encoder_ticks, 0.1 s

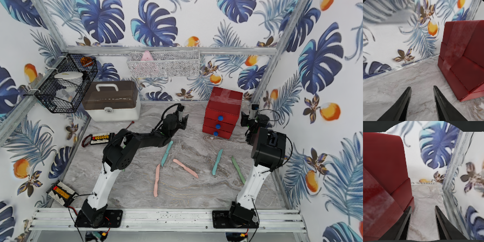R joints -22 123 65 46 -23 -5, 549 -459 119, 98 2 -21, 2 -100 1, 45. L joints -38 135 88 36 -10 -1, 528 -79 127, 87 -46 -20, -47 -88 -2, 45. Camera -120 -64 872, 63 0 -78, 0 -100 0
1792,3447,2783,2570,1784,1989,45,1612,3584,3048,2456,1931,2032,45

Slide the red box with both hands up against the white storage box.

1802,3470,2819,2561,1794,1997,45,1596,3661,3186,2386,1971,2034,45
